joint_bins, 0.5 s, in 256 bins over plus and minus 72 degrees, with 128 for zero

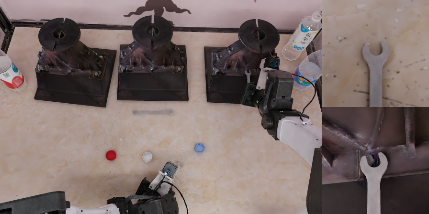R joints 2 99 51 8 -4 12, 453 -287 90, 76 7 -64, -7 -98 -20, 8. L joints -76 103 35 18 -30 -32, 174 -31 14, 63 -42 -65, -55 -84 1, 8. Camera 2 1 873, 43 -1 -90, 1 -100 2

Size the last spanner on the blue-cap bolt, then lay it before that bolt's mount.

131 127 127 129 131 125 0 149 94 113 114 142 137 0
